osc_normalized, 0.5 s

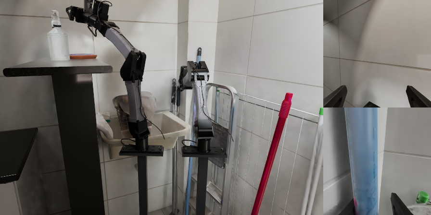R 559 -188 291, 72 -69 8, -69 -72 5, 43. L 228 509 670, 50 78 37, 85 -53 -1, 92. Camera -948 10 476, 96 4 -26, 5 -100 0

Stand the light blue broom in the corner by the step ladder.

[-0.001, -0.009, -0.009, 0.003, 0.001, -0.010, 0.05, 0.000, 0.000, 0.000, 0.000, 0.000, 0.000, -1.00]
